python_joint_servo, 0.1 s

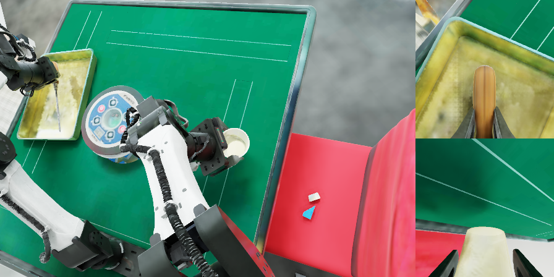R joints 49 119 92 -67 32 -75, 314 -3 347, 35 -39 -85, 81 59 6, 60. L joints 44 129 103 -32 2 5, 409 609 335, 40 33 -86, 61 -79 -2, 21. Camera 173 -168 956, 22 34 -91, 29 -92 -27
right.servo_j([0.857, 2.082, 1.597, -1.162, 0.551, -1.310])
right.gripper.move(0.060)
left.servo_j([0.760, 2.259, 1.794, -0.566, 0.036, 0.096])
left.gripper.move(0.021)

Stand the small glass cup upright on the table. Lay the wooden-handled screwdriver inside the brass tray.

right.servo_j([0.873, 2.106, 1.539, -1.139, 0.581, -1.353])
right.gripper.move(0.055)
left.servo_j([0.760, 2.252, 1.819, -0.543, 0.068, 0.096])
left.gripper.move(0.015)
